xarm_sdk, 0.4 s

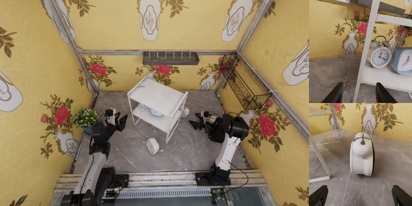R 407 -267 52, 65 75 -10, 75 -66 -10, 92. L 315 240 242, 89 -45 -7, -44 -89 14, 50. Camera -130 61 894, 64 -2 -77, -2 -100 1
right.set_servo_cartesian([407.1, -267.0, 52.0, -134.4, -81.7, 3.3])
right.set_gripper_position(844)
left.set_servo_cartesian([315.0, 239.9, 242.1, 117.9, -81.1, 35.5])
left.set_gripper_position(461)

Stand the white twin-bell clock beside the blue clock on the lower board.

right.set_servo_cartesian([440.6, -236.6, 50.6, -131.3, -81.6, -1.0])
right.set_gripper_position(850)
left.set_servo_cartesian([314.9, 239.8, 242.1, 118.2, -81.1, 35.1])
left.set_gripper_position(464)
